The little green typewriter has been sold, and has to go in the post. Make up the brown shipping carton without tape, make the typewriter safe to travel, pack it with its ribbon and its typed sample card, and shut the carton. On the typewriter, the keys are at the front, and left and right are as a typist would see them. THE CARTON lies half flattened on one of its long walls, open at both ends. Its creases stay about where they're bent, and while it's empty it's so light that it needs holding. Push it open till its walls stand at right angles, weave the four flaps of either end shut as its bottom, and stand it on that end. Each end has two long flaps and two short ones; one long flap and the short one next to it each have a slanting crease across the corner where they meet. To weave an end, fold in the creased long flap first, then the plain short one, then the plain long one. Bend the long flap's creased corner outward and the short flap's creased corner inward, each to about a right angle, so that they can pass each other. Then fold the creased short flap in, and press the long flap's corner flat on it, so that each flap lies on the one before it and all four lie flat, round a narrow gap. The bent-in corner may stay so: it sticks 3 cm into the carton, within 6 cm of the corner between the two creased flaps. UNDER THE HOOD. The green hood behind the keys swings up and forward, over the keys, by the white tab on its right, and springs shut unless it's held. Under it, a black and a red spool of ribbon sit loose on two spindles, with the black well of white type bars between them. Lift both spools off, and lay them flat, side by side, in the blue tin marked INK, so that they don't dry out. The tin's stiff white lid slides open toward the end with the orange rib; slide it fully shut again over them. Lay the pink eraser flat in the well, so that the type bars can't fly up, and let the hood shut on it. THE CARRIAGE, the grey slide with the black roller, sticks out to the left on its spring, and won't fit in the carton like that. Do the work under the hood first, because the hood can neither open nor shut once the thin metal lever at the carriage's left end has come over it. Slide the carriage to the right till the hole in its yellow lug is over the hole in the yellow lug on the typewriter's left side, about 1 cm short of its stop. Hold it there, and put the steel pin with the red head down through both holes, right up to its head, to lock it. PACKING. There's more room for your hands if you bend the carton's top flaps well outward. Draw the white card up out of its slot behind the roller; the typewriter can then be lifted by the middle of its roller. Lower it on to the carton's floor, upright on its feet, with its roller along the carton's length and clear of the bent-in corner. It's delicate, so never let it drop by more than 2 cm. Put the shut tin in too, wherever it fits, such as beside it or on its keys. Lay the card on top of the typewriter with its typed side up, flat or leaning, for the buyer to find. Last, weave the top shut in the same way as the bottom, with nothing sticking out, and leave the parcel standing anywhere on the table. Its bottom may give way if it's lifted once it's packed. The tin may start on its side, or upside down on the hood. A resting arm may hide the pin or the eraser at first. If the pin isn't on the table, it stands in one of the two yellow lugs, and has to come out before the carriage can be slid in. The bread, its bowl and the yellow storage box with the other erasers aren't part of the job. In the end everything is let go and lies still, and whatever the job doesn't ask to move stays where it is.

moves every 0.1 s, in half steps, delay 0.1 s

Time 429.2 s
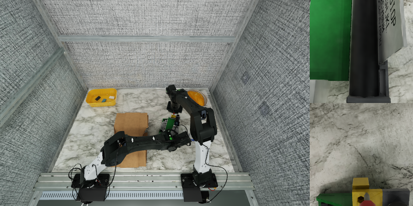C551 R539697385507597522596499473014 L533704341517578560596500473021

R489486497 L499512501
R489486497 L499510501
R489486497 L499510501
R489486497 L499510501
R489486497 L499510501
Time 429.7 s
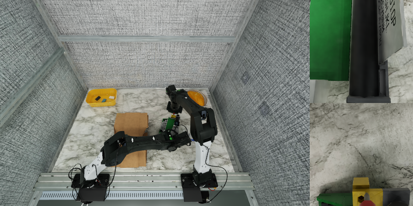C551 R538697385507597522596499472014 L533704341517578560596500473021

R494486500 L499510501
R499488501 L499510501
R500490503 L500510500
R500496503 L500510500
L499510499
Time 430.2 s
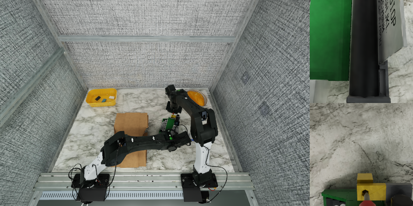C551 R537695384507597524596500473014 L533704341517578560596500473021

L499510499
L499508499
L499506499
L499506499
L499506499
L499506499
L499506499
L499506499
L499506499
L499506499
L499506499
L499506499
R500502503 L499506499
R498504504 L499506499
R498510504 L499504499
R498514504 L499504499
R500520503 L499504499
R503526500 L499504499
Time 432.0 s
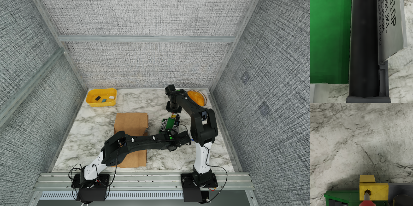C551 R537695386506597526596502473014 L533704341517579560596501473021

R503532497 L499504499
R503538492 L499504499
R503542489494500497490 L499504499
R503540489494500497490 L499504499
R505532490494500497490 L499504499
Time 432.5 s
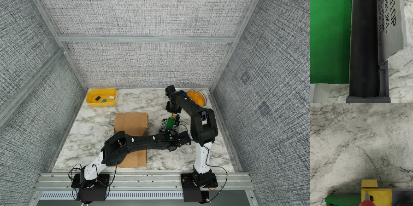C551 R537697386505596527596503473014 L533704341517578560596501473021

R506530489493500496490 L499504499
R507532487492500497490 L499504499
R507532487492500497490 L499504499
R507532487492500497490 L499504499
R505530487492500497490 L499504499
R505530487492500497490 L499504499
